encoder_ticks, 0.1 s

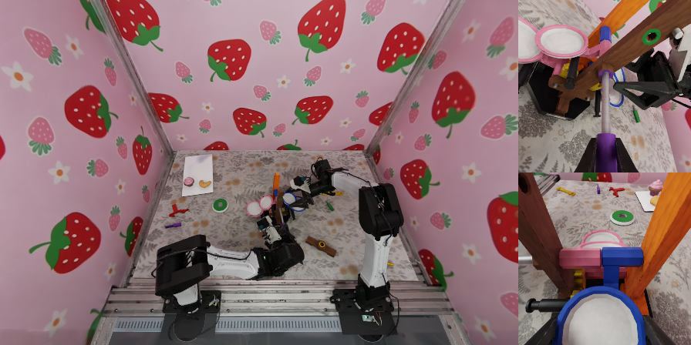R joints 13 119 84 -44 -62 -78, 371 -72 105, -10 88 -46, 99 11 0, 69. L joints -76 95 45 12 -54 -80, 226 -31 124, 90 -25 -36, 8 -71 70, 17. Camera -118 62 886, 63 0 -78, -1 -100 -1
2195,3405,3006,1544,1343,1162,69,1189,3131,2561,2189,1430,1135,17

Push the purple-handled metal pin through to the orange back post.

2195,3405,3006,1545,1343,1162,28,1211,3120,2557,2196,1461,1144,0
